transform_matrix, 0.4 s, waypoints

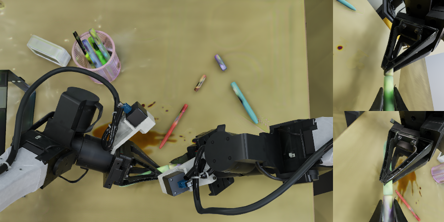R 122 4 103, 27 72 -64, 93 -3 36, 14. L 128 50 99, -50 -76 -42, -66 2 75, 13. Camera 5 2 873, 28 -1 -96, -32 -94 -8
right matrix: -0.241 0.933 0.267 0.122 0.691 -0.029 0.722 0.004 0.681 0.358 -0.638 0.103; gripper: 0.014
left matrix: 0.562 -0.660 -0.498 0.128 -0.649 0.023 -0.761 0.050 0.514 0.751 -0.416 0.099; gripper: 0.013

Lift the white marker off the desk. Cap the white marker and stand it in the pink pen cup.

right matrix: -0.265 0.937 0.229 0.115 0.625 -0.014 0.780 0.025 0.734 0.350 -0.582 0.124; gripper: 0.000
left matrix: 0.522 -0.693 -0.497 0.129 -0.632 0.077 -0.771 0.032 0.572 0.717 -0.398 0.112; gripper: 0.000
